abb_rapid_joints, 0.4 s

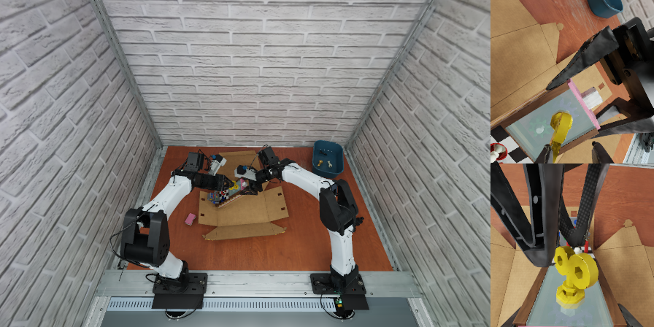R joints 34 120 96 -33 -44 -49, 360 74 145, -6 80 -60, 100 9 2, 68. L joints -9 89 65 -32 45 -1, 347 126 182, 26 -76 -59, -47 -64 61, 29. Camera -124 64 901, 63 -1 -78, 0 -100 1
T_ROB_R: MoveAbsJ [33.5,119.9,96.2,-33.3,-43.8,-49.1], vmax, fine, tool0;
T_ROB_R: g_MoveTo 68.0;
T_ROB_L: MoveAbsJ [-8.7,89.5,64.7,-32.2,44.9,-0.6], vmax, fine, tool0;
T_ROB_L: g_MoveTo 28.6;

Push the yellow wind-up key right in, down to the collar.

T_ROB_R: MoveAbsJ [33.5,120.0,96.1,-33.9,-43.4,-49.0], vmax, fine, tool0;
T_ROB_R: g_MoveTo 57.6;
T_ROB_L: MoveAbsJ [-10.3,91.9,63.8,-28.4,43.1,-2.5], vmax, fine, tool0;
T_ROB_L: g_MoveTo 28.9;
